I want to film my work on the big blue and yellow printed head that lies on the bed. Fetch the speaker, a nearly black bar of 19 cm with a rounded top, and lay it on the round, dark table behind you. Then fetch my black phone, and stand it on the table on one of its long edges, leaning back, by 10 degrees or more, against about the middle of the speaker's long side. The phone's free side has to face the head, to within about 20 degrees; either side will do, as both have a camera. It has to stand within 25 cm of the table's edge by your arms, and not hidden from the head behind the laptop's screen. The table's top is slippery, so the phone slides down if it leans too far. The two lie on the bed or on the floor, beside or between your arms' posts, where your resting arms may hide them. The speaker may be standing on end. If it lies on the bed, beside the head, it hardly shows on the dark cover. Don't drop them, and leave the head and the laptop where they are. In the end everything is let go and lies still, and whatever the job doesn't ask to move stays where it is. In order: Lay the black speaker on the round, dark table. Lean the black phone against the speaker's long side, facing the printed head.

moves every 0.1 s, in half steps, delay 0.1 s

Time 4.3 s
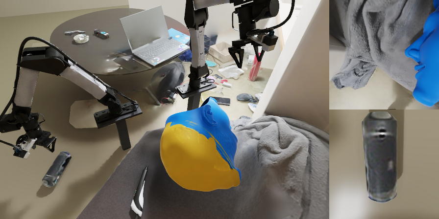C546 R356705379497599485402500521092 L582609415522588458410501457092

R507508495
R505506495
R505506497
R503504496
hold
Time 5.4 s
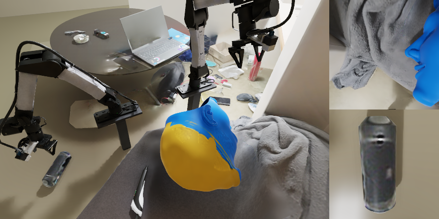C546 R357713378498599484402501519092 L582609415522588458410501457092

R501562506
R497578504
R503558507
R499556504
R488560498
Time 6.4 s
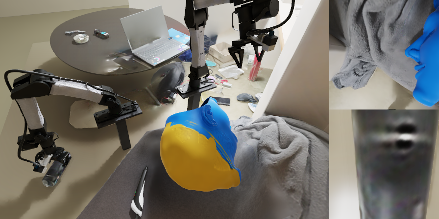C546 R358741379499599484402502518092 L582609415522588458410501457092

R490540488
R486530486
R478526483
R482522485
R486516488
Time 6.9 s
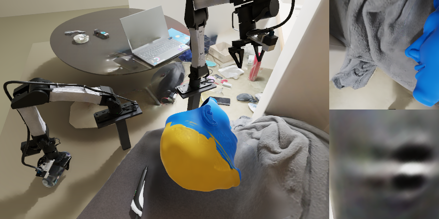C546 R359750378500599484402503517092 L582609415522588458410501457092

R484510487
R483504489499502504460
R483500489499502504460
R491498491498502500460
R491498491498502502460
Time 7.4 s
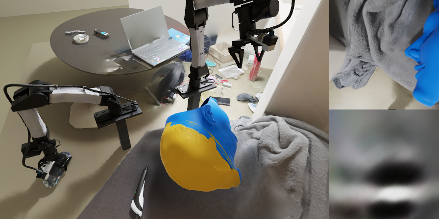C546 R358751377499599484401502517071 L582609415522588458410501457092

R491498491498502502460
R491486491
R491474491
R491448491
R489420490
R487392490
R466372483495500509490
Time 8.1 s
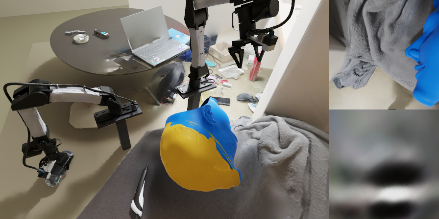C546 R363745379505599487402508517071 L582609415522588458410501457092

R455394479492502515490
R456424481492502515490
R475454490495502509490
R487466494497500506490
R485466494497500508490
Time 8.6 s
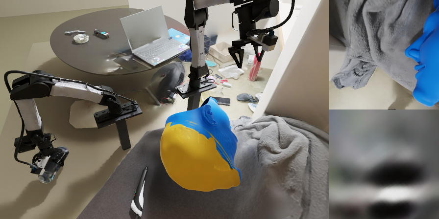C546 R359738377501599485402504517071 L582609415522588458410501457092

R483466493497502508490
R481466491497502508490
R479472491497500508490
R485482494
R496494499
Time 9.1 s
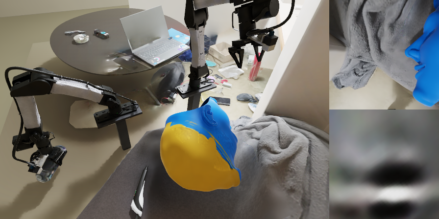C546 R357734376498599484402501518071 L582609415522588458410501457092

hold
hold
R518490499509494497490
R537476497519488495490
R564450493533476495490
R576432491545466499490
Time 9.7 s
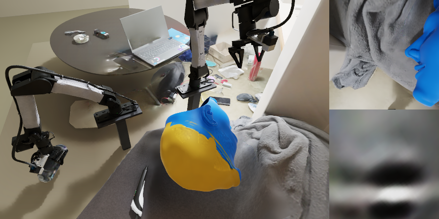C546 R364731376505600492401506512071 L582609415522588458410501457092

R587412497552454502490
R594402504558448505490
R597396515559440509490
R594396518557434511490
R590394520554428514490
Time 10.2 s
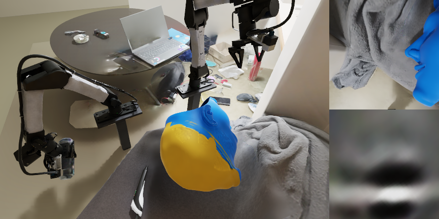C546 R390709373506596528404514475071 L582609415522588458410501457092

R588394521550424516490
R590396520544416517490
R590398520538412516490
R594404520530406513490
R598410521527404510490
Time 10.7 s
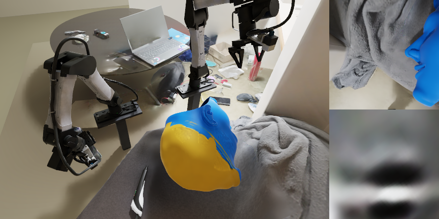C546 R416686375479585548432523431071 L582609415522588458410501457092

R601422527519404509490
R601434529513406508490
R598446535507412505490
R596452537504418503490
R596460545498428502490
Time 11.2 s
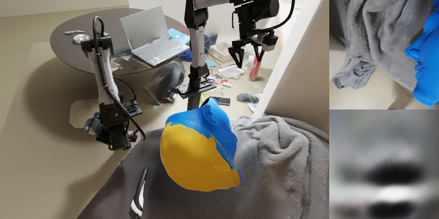C546 R442671381453584527489525404071 L582609415522588458410501457092

R600464549494436499490
R600464560488448496490
R600464564485458494490
R602460574482468487490
R605460583478476483490
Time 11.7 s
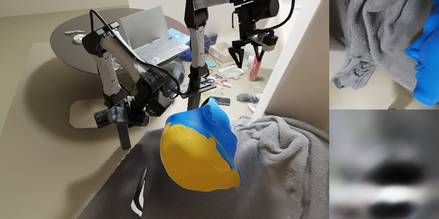C546 R466662398454589497538516409071 L582609415522588458410501457092

R591462607483484481490
R579464621487492480490
R552468637493498481490
R534470649494502483490
R505476654498506488490
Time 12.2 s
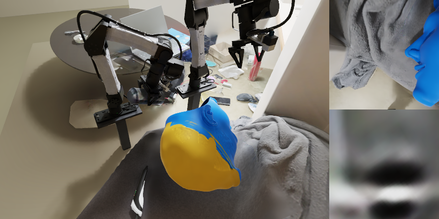C546 R478656423468594485555506417071 L582609415522588458410501457092

R488480658500508490490
R466484655499510494490
R455484653497510493490
R443488649495510493490
R435490648494510489490
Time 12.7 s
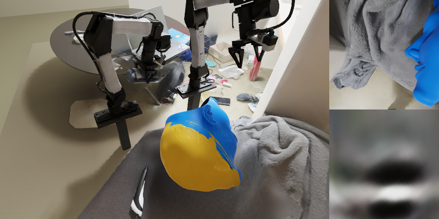C546 R468651458479597485564502423071 L582609415522588458410501457092

R431492647494510483490
R431492649498510475490
R426494644504510472490
R422496640509510469490
R413496631513510468490
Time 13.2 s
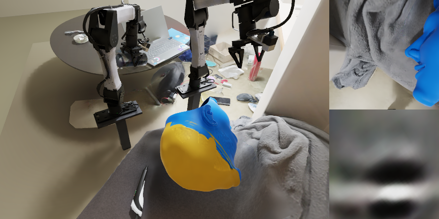C546 R447648487492599490569498428071 L582609415522588458410501457092

R410498628518510464490
R403502617521512467490
R400504610525512469490
R416520588524514475490
R430536574522514477490
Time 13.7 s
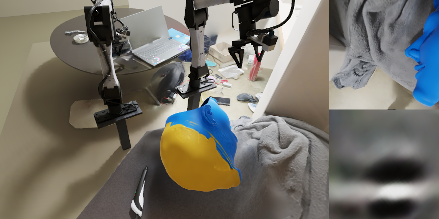C546 R424647505504600505571500429071 L582609415522588458410501457092

R470548548513514482490
R499554534507512483490
R519544521502510484490
R523534512498508484490
R518526513498506486490
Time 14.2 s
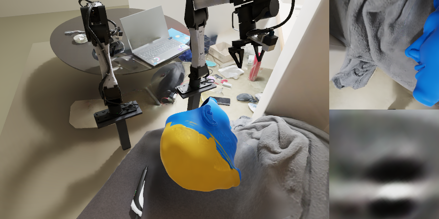C546 R418652509507599510567503426071 L582609415522588458410501457092

R518522515500504488490
R516522515500502488490
R516522515498502488490
R515520510498502488490
R511514510499502492490
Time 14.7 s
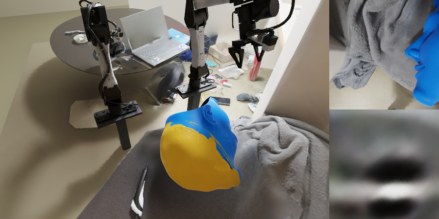C546 R420655510512599509567499425071 L582609415522588458410501457092

R507502507
R503496505
R502496502
R500496502
hold
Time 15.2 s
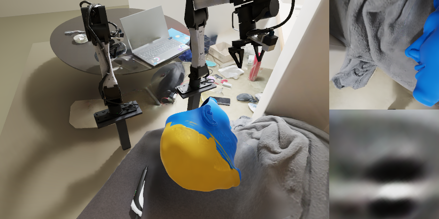C546 R420655511513599510566498425071 L582609415522588458410501457092

hold
R500498502
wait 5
R498512502
R500526502
R501526496
R504534484492500499490
R504536486492500499490
R504532486494500499490
